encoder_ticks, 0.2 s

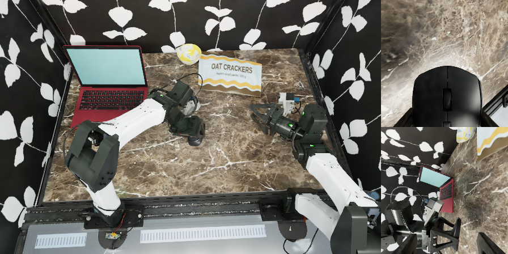R joints -2 57 24 15 -49 63, 293 -187 188, 64 73 -21, 2 -29 -96, 65. L joints -37 103 75 -45 25 -22, 266 12 89, -5 -50 -86, -31 -81 49, 61. Camera -97 47 858, 46 -2 -89, -4 -100 0
2025,2698,2316,2214,1487,2763,65,1628,3219,2899,1538,2333,1802,61

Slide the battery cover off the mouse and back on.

2054,2683,2270,2332,1442,2928,64,1673,3144,2830,1661,2495,1736,51
